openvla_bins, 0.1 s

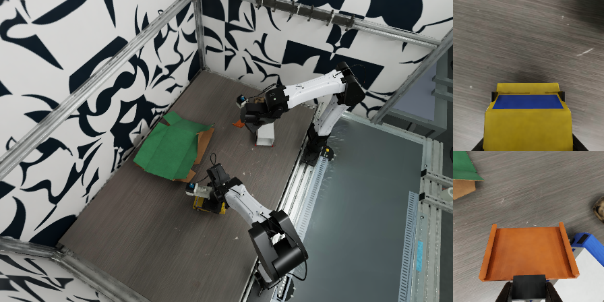R 100 -128 991, -27 -1 96, 74 -64 20, 29. L -81 201 905, -48 38 79, 20 -83 52, 58. Camera 944, 0 -50 -87

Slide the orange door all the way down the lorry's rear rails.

129 121 128 124 133 134 42 134 125 130 128 132 134 123
